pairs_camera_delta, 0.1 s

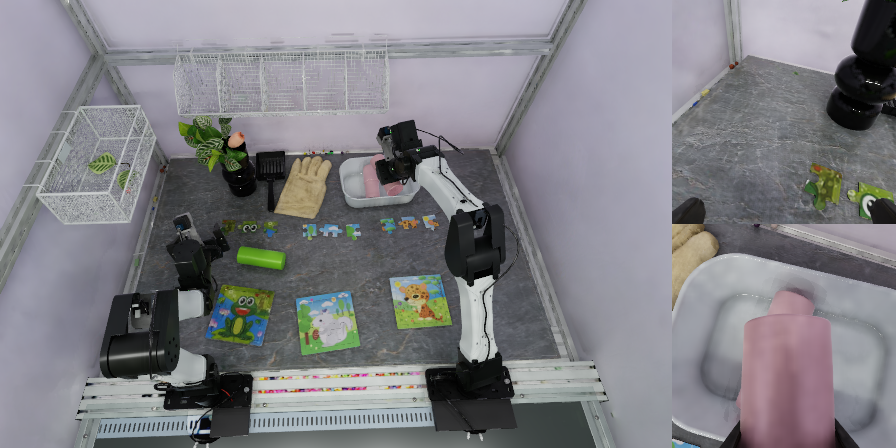R 142 -150 1081, -23 -2 97, 93 -29 21, 38. L -364 22 998, -26 -62 74, 95 -30 7, 92. Camera 970, 0 -53 -85

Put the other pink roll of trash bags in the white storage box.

R: position x=+25 y=-9 z=+34 rotation rx=-1.4 ry=+7.7 rz=+9.2 grip=-11 | L: position x=+0 y=+0 z=+0
